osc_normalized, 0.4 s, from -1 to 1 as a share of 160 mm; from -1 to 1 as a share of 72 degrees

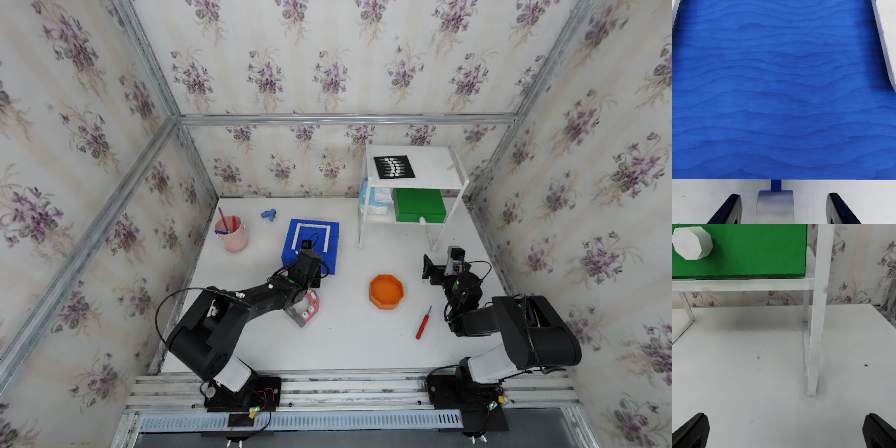R 363 -299 114, 98 1 -18, 0 -100 -4, 93. L 350 141 63, 70 -8 -71, -11 -99 0, 50. Camera -119 65 882, 63 -2 -77, -1 -100 1

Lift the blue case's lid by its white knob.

[0.000, 0.000, 0.000, 0.000, 0.000, 0.000, -1.00, -0.001, 0.002, -0.002, -0.001, 0.000, -0.005, 0.31]
